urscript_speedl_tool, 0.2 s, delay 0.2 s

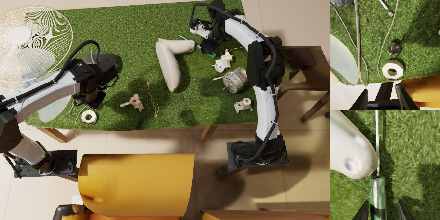R 185 1012 650, -21 97 14, 57 0 82, 37. L -272 918 367, -24 96 12, 86 27 -44, 41. Camera 1036, 1 94 34, 100 -1 0

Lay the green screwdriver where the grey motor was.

speedl(in_tool([0.000, 0.000, 0.000, 0.02, -0.01, -0.01]), a=5) # right
rq_move(179) # right
speedl(in_tool([0.000, 0.000, 0.000, 0.00, 0.00, 0.00]), a=5) # left
rq_move(142) # left
